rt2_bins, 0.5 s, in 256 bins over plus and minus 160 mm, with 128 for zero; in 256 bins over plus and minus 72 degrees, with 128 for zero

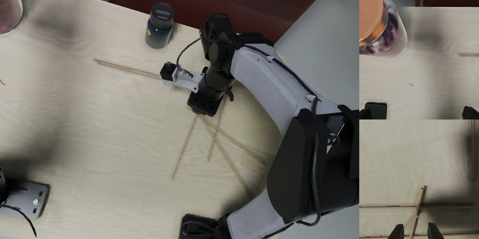R 291 -133 56, -3 0 -100, 97 -23 -3, 25. L 279 301 306, 46 1 -89, 2 -100 -1, 92. Camera -7 7 702, 36 -14 -92, 18 -96 22

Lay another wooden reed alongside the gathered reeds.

0 65 61 110 129 128 88 182 128 128 128 128 128 128 0
